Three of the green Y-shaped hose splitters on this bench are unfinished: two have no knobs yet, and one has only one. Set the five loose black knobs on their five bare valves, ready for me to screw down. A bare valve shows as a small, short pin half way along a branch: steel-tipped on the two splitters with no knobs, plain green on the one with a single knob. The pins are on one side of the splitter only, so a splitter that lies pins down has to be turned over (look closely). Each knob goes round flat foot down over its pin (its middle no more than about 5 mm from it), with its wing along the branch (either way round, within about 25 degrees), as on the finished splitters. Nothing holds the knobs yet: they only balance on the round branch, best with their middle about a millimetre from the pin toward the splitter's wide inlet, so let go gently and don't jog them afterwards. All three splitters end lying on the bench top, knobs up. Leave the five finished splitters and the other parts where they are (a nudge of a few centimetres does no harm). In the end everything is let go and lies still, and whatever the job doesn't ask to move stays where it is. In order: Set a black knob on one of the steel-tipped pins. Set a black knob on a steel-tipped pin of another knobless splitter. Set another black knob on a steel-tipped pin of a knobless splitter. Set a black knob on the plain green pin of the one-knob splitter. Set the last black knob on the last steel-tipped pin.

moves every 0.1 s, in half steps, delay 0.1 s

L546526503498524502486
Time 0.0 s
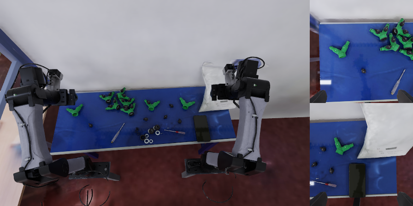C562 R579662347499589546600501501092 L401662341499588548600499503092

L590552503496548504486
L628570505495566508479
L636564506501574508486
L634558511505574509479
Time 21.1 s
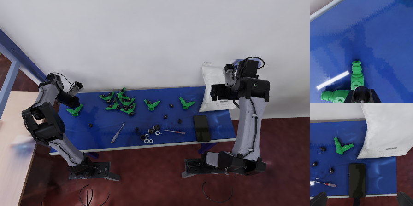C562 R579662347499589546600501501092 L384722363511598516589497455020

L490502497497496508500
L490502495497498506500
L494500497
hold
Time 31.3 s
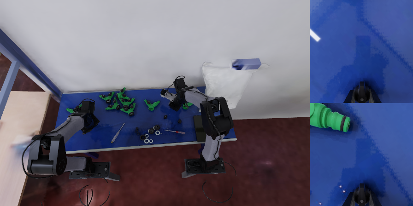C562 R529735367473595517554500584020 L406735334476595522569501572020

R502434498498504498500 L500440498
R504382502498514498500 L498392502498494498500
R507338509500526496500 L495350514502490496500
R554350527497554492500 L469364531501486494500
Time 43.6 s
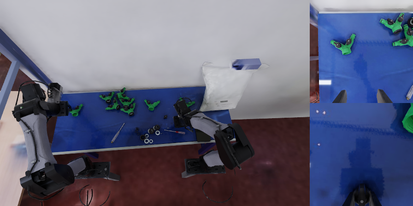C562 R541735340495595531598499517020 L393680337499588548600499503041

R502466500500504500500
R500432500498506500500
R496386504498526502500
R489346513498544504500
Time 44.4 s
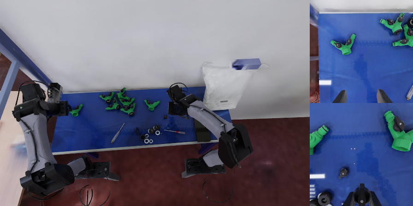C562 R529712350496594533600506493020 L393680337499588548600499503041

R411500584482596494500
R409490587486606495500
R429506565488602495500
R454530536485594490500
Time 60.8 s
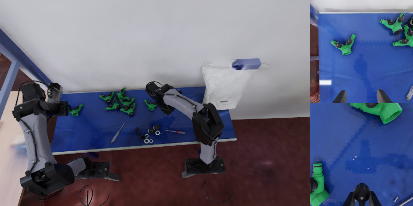C562 R525717354523595520564501423019 L393680337499588548600499503041

R627468555491518511500
R620466562495516514500
R591488553496512516500
R568516543495508514500
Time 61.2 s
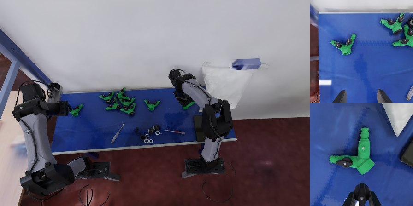C562 R549715365524596512548499412019 L393680337499588548600499503041

R532548521493500511500
R504560517497496510500
R489540511503494508500
R487520509503494508500
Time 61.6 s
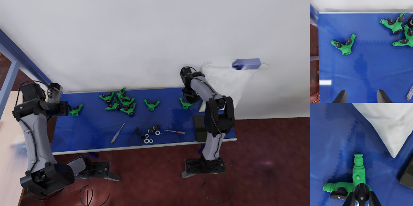C562 R558721367522597506544496410019 L393680337499588548600499503041

R485504511505494507500
R487500509505494507500
R487500507503494506500
R488500503501496506500
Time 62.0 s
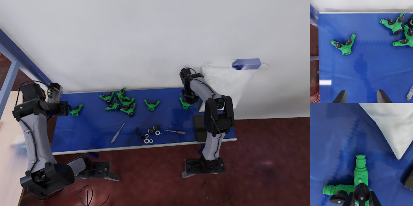C562 R557723368521597508544498410019 L393680337499588548600499503041

R490498503502496504500
R492496501
R496496502
hold
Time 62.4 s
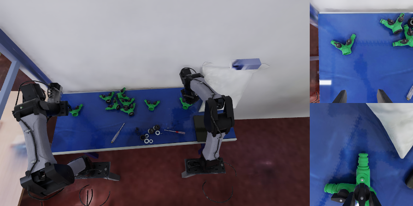C562 R557723369519598508546499411019 L393680337499588548600499503041

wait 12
R502504500
R504512500
R504512500
R504516500
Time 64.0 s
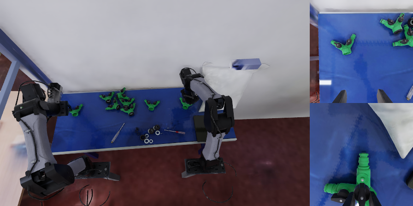C562 R556724368519598508546499411019 L393680337499588548600499503041

R504516502
R504518502
R504518500
R504518502
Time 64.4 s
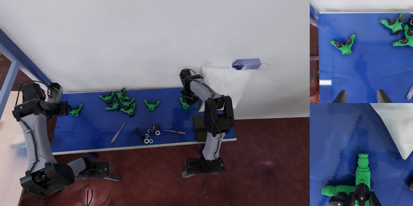C562 R556725368519598509546499411019 L393680337499588548600499503041

R504518500
R504516502
R504516500
R504516500
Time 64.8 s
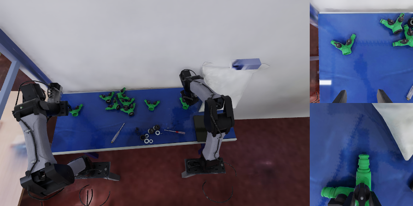C562 R556726369519598510546500411019 L393680337499588548600499503041

R504516498
R504516498
R504516498
R504514498
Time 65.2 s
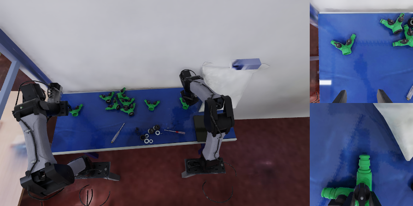C562 R556727369519598510546500411019 L393680337499588548600499503041

R504514498
R504514498
R504514498
R504512498
R504512498
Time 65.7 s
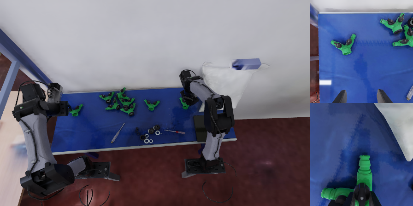C562 R556727369518598510546501411019 L393680337499588548600499503041

R502510498
R500506498
hold
hold
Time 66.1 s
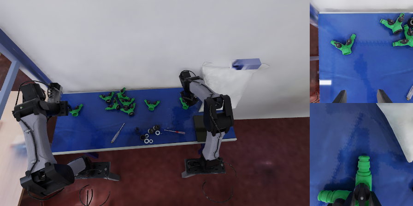C562 R556728369519598509546499411019 L393680337499588548600499503041

hold
R502500500
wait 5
R502500500500502500522
R502500500500502500522
R502500500500502500513
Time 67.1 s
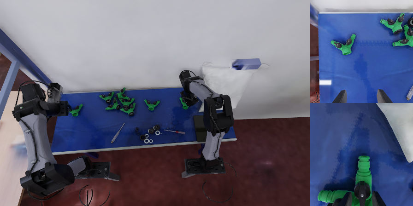C562 R556728369519598509546499411034 L393680337499588548600499503041

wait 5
R504482500
R508464503
R508430503502496500500
R504398504502490500500
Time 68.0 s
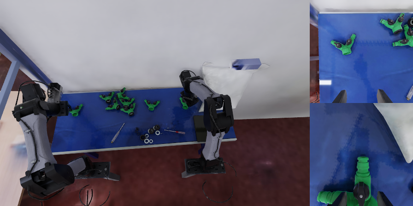C562 R557728369519598508546499411041 L393680337499588548600499503041

R500366478511460495500
R501344446517432492500
R503334412521408488500
R502344396522394484500
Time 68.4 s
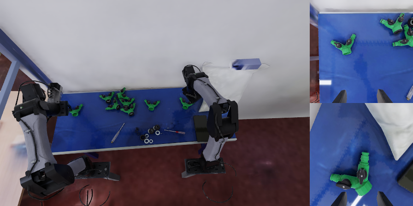C562 R558712367517597518560504420041 L393680337499588548600499503041

R498376403520386480500
R494404415518384478500
R491420429516390480500
R486426434516396481500
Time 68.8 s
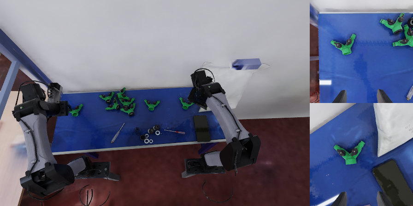C562 R559692353511592537591506459041 L393680337499588548600499503041

R486432442513420487500
R487440446509442493500
R490460463504464496500
R490470477504478500500
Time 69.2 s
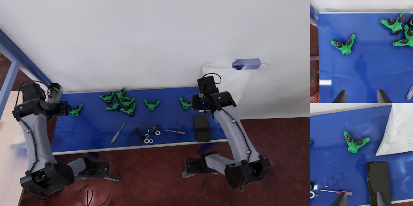C562 R559684345503590544600499494041 L393680337499588548600499503041

R491470489508486503500
R490468495510490505500
R490466497511492507500
R490466497511494507500
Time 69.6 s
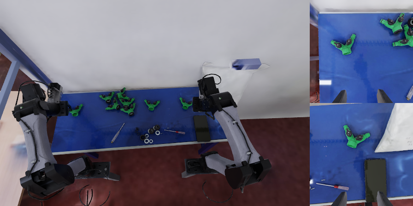C562 R559684343503591542600497499041 L393680337499588548600499503041

R492468499511496507500
R494476501508498505500
R496490502
hold
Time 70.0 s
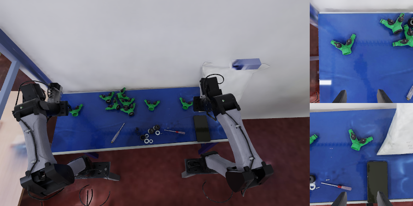C562 R558680343499589546600500501041 L393680337499588548600499503041

hold
hold
hold
hold
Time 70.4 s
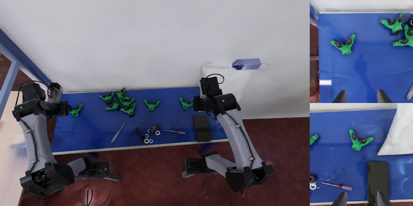C562 R557680343499589546600501502041 L393680337499588548600499503041

hold
hold
hold
hold
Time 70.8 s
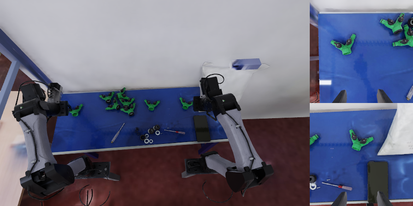C562 R557680343499589546600501502041 L393680337499588548600499503041

hold
hold
hold
hold
